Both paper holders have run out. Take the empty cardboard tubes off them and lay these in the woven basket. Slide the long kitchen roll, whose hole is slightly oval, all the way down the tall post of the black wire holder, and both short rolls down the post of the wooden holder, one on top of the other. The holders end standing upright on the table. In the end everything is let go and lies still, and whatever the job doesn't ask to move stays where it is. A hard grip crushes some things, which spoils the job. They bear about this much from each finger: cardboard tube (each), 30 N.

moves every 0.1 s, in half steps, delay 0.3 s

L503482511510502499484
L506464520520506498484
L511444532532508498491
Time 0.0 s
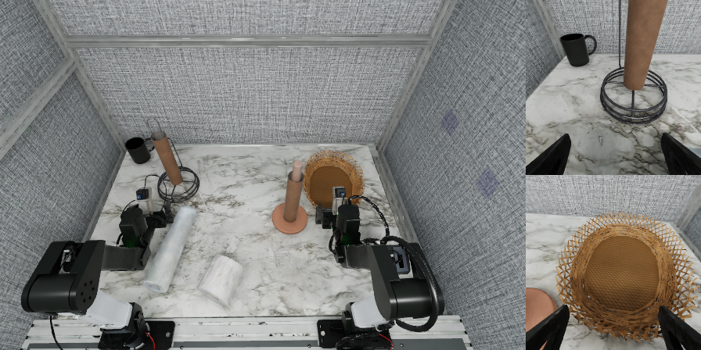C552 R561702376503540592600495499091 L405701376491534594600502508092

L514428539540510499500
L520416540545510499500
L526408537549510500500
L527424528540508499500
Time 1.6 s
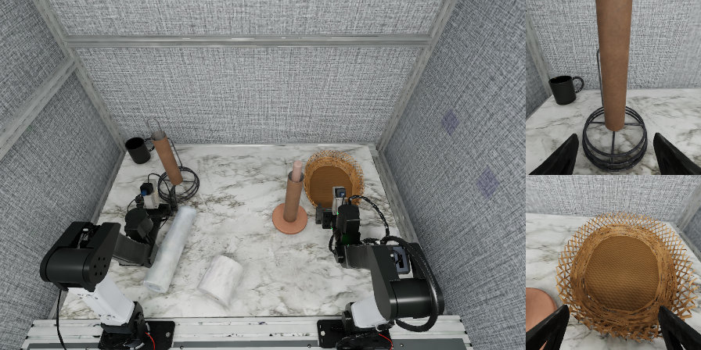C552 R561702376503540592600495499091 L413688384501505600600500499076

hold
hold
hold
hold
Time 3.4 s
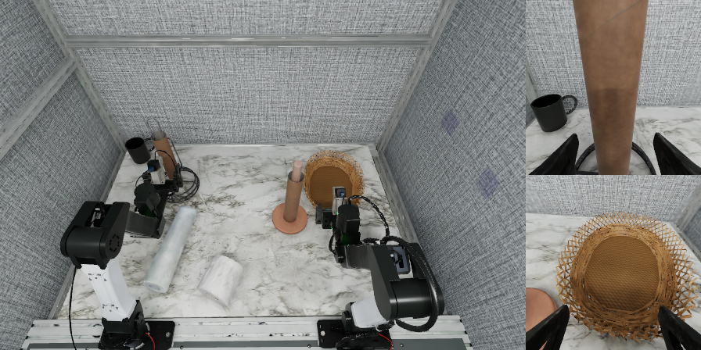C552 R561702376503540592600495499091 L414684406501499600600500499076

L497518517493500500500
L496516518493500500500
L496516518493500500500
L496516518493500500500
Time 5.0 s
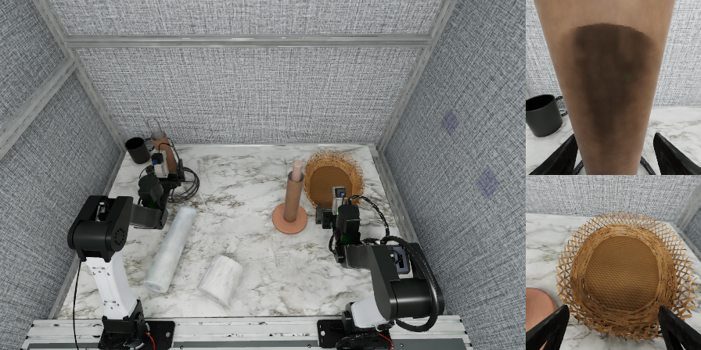C552 R561702376503540592600495499091 L414686413501503600600500499076

hold
hold
hold
hold
hold
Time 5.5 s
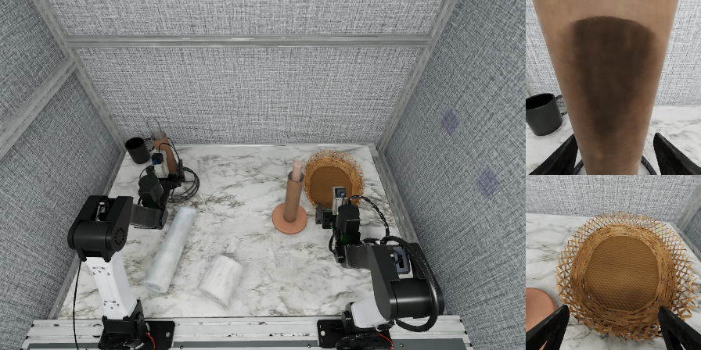C552 R561702376503540592600495499091 L414686413501503600600500499076

hold
L502498501503500499495
L502498501503500499495
L502498501503500499493
L502494501503500499493
L503492499503500499493
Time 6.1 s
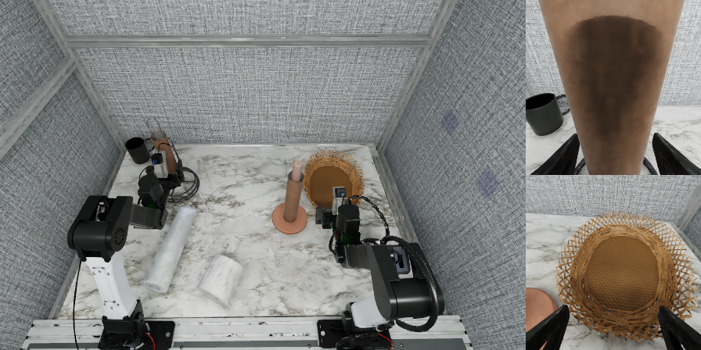C552 R561702376503540592600495499091 L413687413501504600600500499073

L501492498503500499493
L501494498503500499493
L501494498500500500493
L501496498500500500493
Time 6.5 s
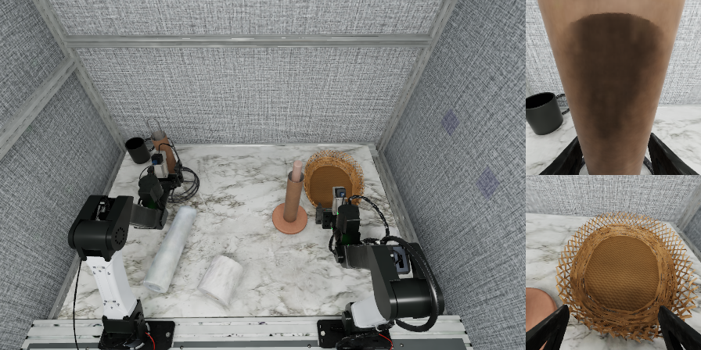C552 R561702376503540592600495499091 L413687413501503600600500499062

L501498498500500500493
L501498498500500500493
L500498500500500500493
L501498498500500500493
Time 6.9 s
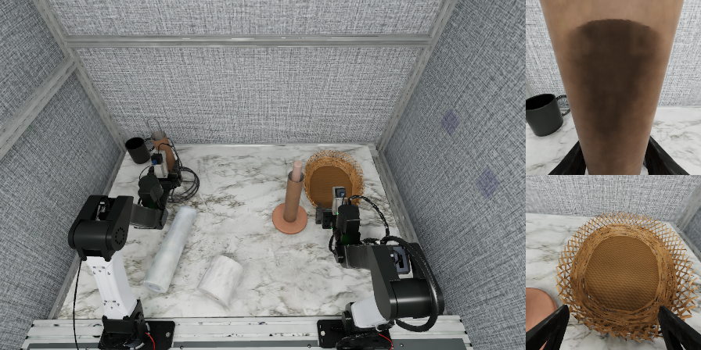C552 R561702376503540592600495499091 L413686413501503600600500499054

L500498500500500500495
L500500500500500500495
L501478498496500500507
L501456498493500500500
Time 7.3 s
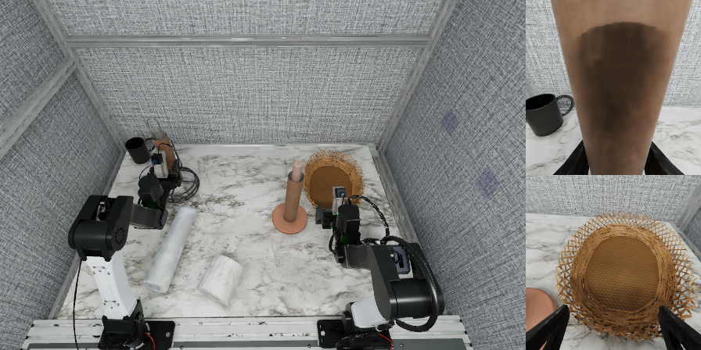C552 R561702376503540592600495499091 L413686413501503600600500499049

L500418500493500500500
L501382503
L501368503
L503374499
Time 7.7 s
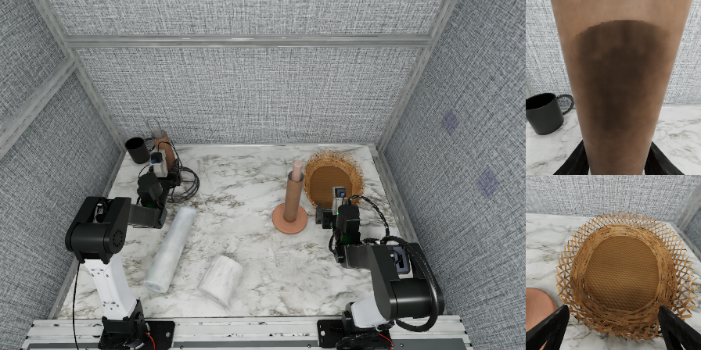C552 R561702376503540592600495499091 L413682413501505600600500499049

L501390498490500501500
L501398498486500501500
L501400498486500501500
L502396497486500501500
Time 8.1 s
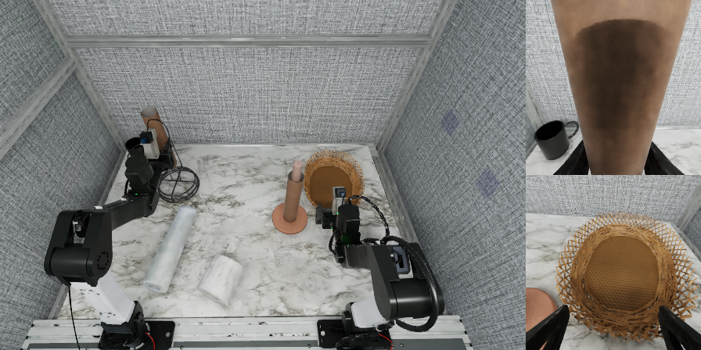C552 R561702376503540592600495499091 L413656414501499600600499499049

L500392496486500501500
L500392493486500501500
L500394493487500502500
L501396491486500501500
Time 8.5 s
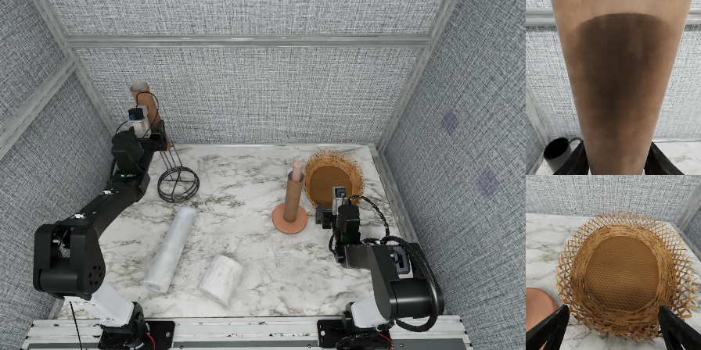C552 R561702376503540592600495499091 L413636415501500600600499499049

L501398491486500501500
L500402496486500501500
L518448490473500498500
L537496485458502495500
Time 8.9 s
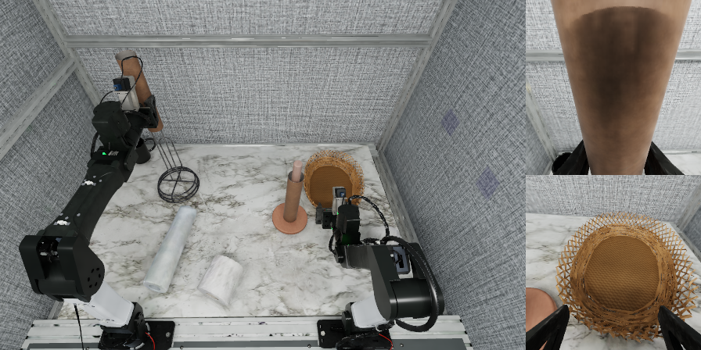C552 R561702376503540592600495499091 L413611413501498600600499499049

L557548472445502494500
L566572461442502495500
L558586458445500497500
L549600462446498500500
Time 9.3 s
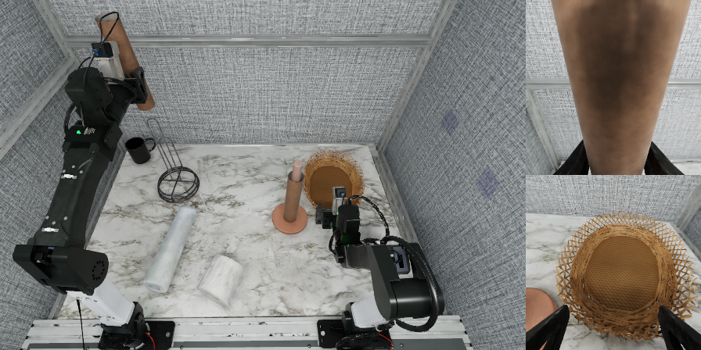C552 R561702376503540592600495499091 L417594409502502600600497498049

L543602465448496501500
L539594468454496502500
L537596474457496502500
L536604480457496502500
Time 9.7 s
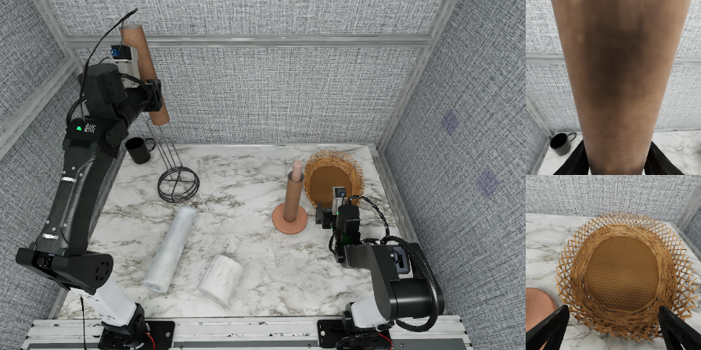C552 R561702376503540592600495499091 L427601403505522597600494496049

L536610484456496503500
L525590490466498505500
L524590491466498505500
L526592488466498505500
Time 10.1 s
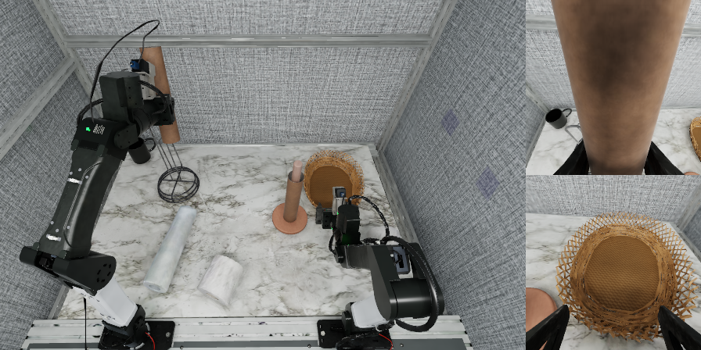C552 R561702376503540592600495499091 L435614397506542591600493496049

L535606489462498505500
L530596493466498505500
L528602489464498506500
L527604483462498505500
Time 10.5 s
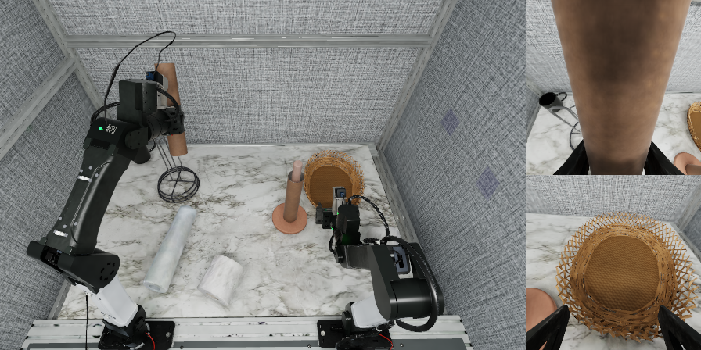C552 R561702376503540592600495499091 L440623395507553585600493496049

L534610479459498505500
L527594483465498507500
L528598482463498507500
L528598477463498507500
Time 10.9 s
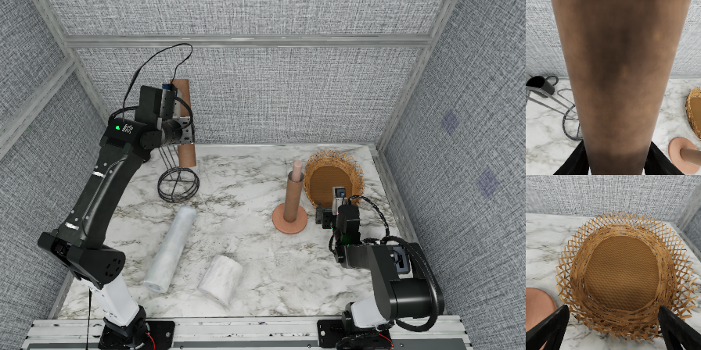C552 R561702376503540592600495499091 L445634393508564576600492497049

L534602472461498506500
L527582475469500504500
L526582474469498504500
L527590472466498505500
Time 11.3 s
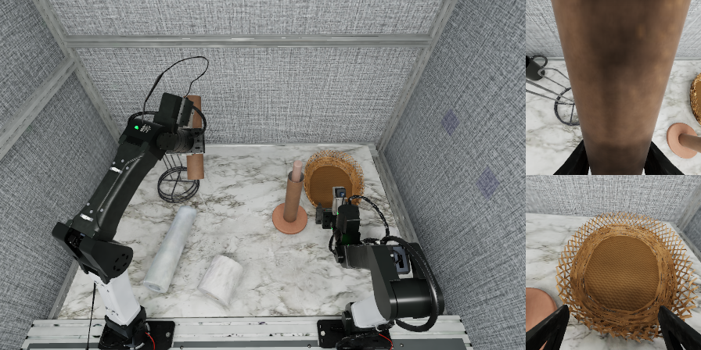C552 R561702376503540592600495499091 L449645392507574567600493498049

L536606468461500506500
L531598472464502509500
L526600469463500507500
L525598466463500507500
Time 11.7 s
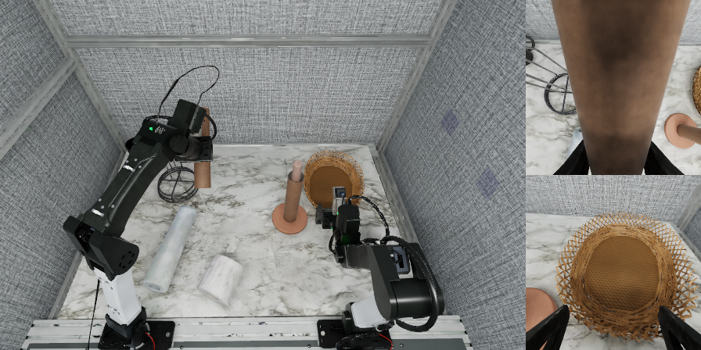C552 R561702376503540592600495499091 L455655389507582557600493499049

L530606462461500506500
L525594466465500507500
L525598464463500507500
L523598463461500509500
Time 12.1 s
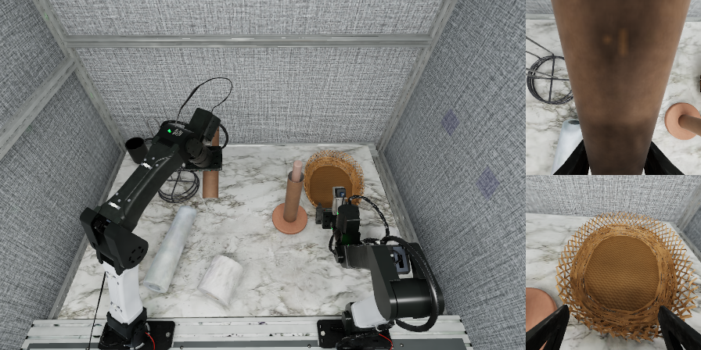C552 R561702376503540592600495499091 L460666386506589546600494499049

L527606460459500510500
L520588463464502509500
L521582461464502506500
L522578460464500506500
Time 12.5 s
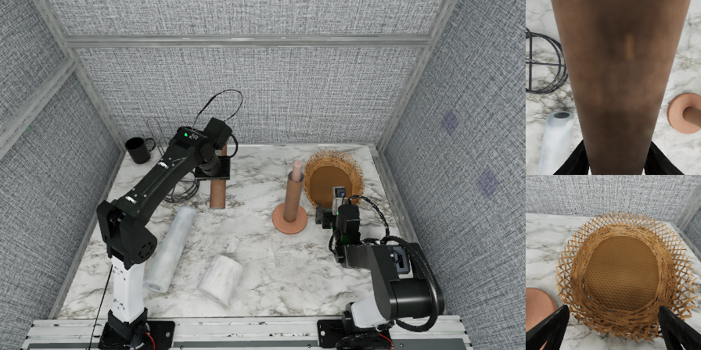C552 R561702376503540592600495499091 L464676384505594534600495500049

L526588457459500505500
L521578459464500509500
L518582459465500507500
L519582462468500506500
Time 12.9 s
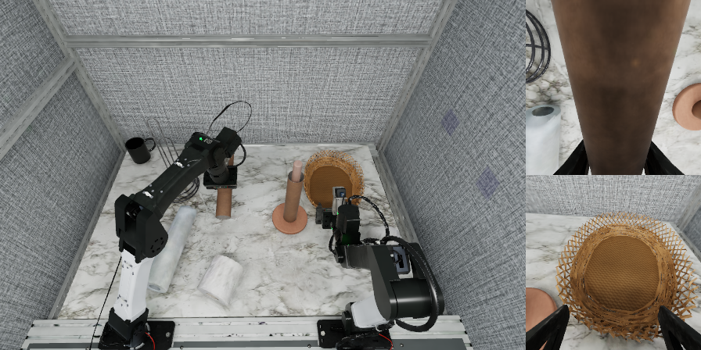C552 R561702376503540592600495499091 L469689381504598519600495500049

L520582468471500505500
L513586471474500508500
L507580474481500507500
L501568479487500506500
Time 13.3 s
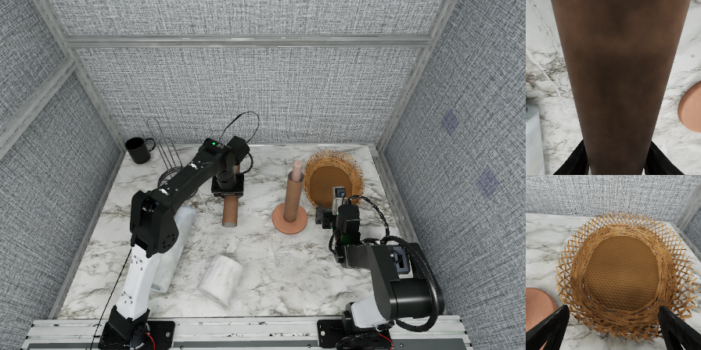C552 R561702376503540592600495499091 L473700379504600508600496501049

L496554479489502507500
L495546481490502505500
L494546480489502507500
L492548474486502508500
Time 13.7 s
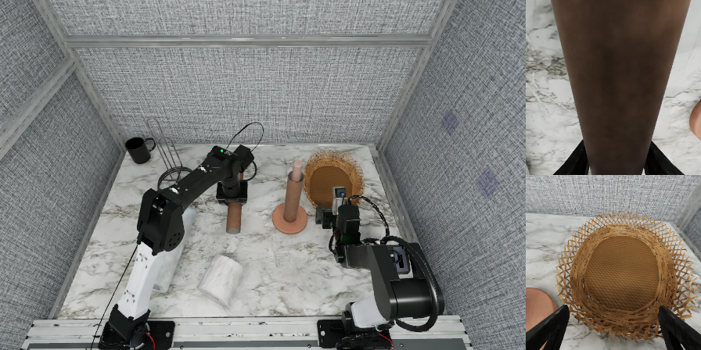C552 R561702376503540592600495499091 L474708378503600504600497501049

L490546475486502508500
L491546473486502508500
L487550471485502509500
L487548471485502509500
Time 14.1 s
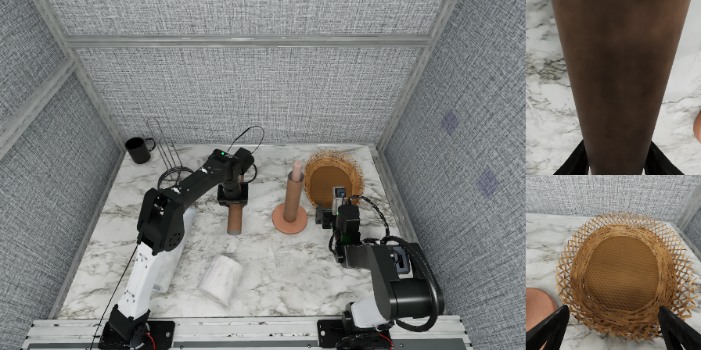C552 R561702376503540592600495499091 L475711378504600504600496501049

L488544474488502509500
L488538474488502509500
L490532475488502509500
L490526475488502509500
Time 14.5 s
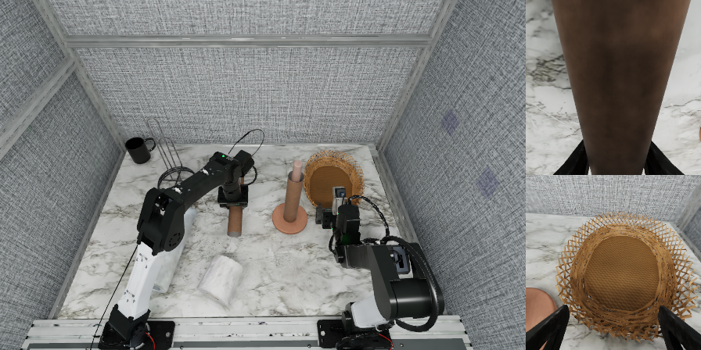C552 R561702376503540592600495499091 L474714378504600504600496501049

L490526475488502509500
L490526475488502509500
L490524475488502509500
L489520477489500507500
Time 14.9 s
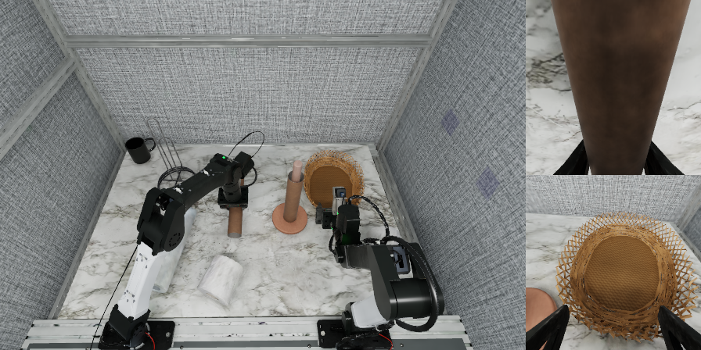C552 R561702376503540592600495499091 L474715378504600504600496501049

L492510483491500506500
L494502491
L497498498
L501494503
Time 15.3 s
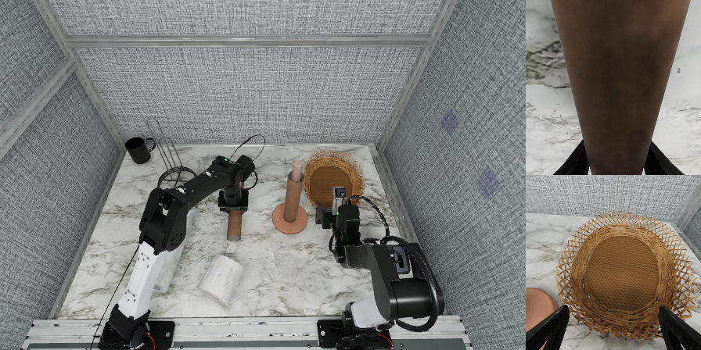C552 R561702376503540592600495499091 L473718375500600499600500500049

L501494506
L503494507
L503494507
L501494506
